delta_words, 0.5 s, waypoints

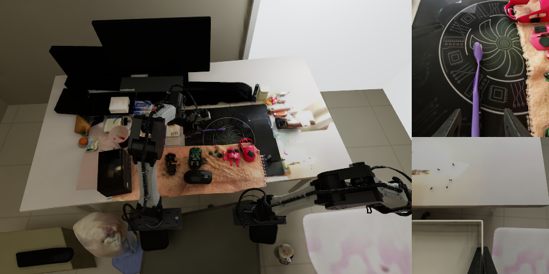R 561 888 262, -8 80 59, 99 1 12, 2. L -20 913 542, 72 69 5, 9 -2 -100, 47. Camera 968, 0 88 48, 100 0 0

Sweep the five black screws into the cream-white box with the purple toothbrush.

R left 2 up 3 tipaway 0 close 2 L right 3 up 2 cw 1 tipright 1 close 1
